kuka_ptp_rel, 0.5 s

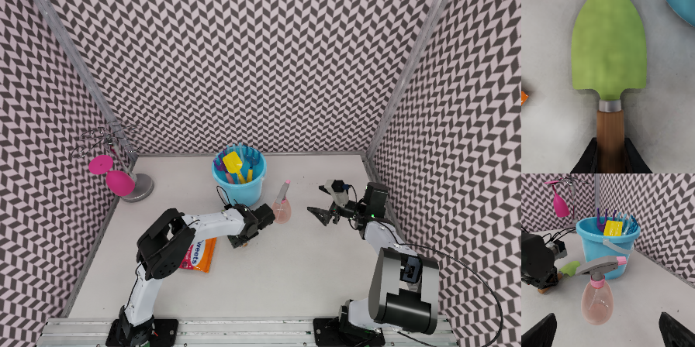R joints -15 83 42 7 -70 -36, 354 -236 198, 52 83 -20, 85 -52 6, 92. L joints -50 123 85 -49 -26 -83, 313 36 15, 35 24 -91, 54 -84 -1, 23. Camera -107 -58 881, 64 1 -77, 0 -100 -1

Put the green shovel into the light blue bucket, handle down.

R: PTP_REL {A1 -0.02, A2 0.21, A3 -0.21, A4 0.54, A5 -0.16, A6 0.48}
R: GRIP(93.0)
L: PTP_REL {A1 -0.38, A2 -1.07, A3 0.67, A4 -2.09, A5 0.29, A6 -0.44}
L: GRIP(14.6)
